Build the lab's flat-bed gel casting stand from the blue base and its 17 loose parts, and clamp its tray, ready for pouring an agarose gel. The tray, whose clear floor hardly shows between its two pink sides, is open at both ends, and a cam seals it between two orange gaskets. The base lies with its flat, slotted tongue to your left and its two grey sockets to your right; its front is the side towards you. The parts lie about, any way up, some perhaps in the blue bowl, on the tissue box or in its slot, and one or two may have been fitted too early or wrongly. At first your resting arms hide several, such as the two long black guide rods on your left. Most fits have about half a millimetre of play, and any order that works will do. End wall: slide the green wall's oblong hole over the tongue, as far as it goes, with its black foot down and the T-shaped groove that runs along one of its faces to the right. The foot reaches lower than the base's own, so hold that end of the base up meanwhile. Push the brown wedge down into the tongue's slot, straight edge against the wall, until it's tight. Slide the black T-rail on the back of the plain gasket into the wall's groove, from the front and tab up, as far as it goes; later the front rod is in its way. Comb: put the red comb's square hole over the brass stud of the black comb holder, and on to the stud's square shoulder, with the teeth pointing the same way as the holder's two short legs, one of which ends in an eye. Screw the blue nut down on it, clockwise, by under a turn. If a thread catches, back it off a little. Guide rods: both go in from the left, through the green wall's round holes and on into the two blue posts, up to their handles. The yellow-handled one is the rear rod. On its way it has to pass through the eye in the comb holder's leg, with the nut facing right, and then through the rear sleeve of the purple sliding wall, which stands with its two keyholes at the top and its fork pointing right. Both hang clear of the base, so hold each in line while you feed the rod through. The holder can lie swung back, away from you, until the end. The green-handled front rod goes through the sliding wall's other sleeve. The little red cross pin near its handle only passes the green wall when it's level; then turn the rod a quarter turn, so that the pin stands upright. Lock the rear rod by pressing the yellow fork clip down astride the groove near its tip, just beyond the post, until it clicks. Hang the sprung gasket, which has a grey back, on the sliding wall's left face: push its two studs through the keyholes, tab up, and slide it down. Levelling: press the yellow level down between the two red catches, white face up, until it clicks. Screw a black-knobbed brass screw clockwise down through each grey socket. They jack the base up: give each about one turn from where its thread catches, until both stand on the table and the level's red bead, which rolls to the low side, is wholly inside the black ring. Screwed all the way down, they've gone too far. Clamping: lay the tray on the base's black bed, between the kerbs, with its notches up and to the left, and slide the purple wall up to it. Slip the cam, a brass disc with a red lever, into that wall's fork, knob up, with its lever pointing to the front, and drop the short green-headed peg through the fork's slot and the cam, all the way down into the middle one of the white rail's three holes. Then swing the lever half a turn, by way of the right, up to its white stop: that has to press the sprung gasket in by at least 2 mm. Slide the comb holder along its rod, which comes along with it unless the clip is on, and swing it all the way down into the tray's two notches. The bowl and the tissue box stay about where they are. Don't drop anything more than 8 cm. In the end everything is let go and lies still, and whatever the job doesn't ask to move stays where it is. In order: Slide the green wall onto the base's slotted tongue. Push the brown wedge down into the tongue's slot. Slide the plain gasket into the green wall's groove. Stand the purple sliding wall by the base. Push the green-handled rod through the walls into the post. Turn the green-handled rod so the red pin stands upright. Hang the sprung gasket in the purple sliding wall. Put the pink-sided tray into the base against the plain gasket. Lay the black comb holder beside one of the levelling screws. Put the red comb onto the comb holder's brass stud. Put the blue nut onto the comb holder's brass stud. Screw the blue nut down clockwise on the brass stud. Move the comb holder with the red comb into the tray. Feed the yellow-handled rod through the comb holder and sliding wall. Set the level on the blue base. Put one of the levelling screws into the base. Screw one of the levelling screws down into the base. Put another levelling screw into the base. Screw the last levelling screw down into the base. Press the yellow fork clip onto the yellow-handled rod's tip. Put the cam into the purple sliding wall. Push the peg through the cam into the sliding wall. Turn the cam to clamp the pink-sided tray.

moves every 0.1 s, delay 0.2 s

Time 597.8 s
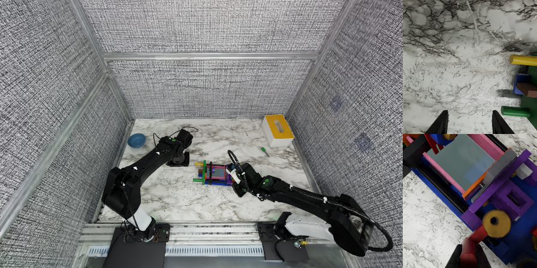C550 R541707338466585540577500563014 L472693360499597524600501500043

R499500510
R499500510
R499500510
R499500510
R499500510
R499500510
R499500510
R499500509
R499500509
R499500509
R499501505
R499501500500501500490
R500501497500500500490
R501500495500499499490
R501497498
R500494502500499500490
R501495504
R500495506500501501490
R499495506
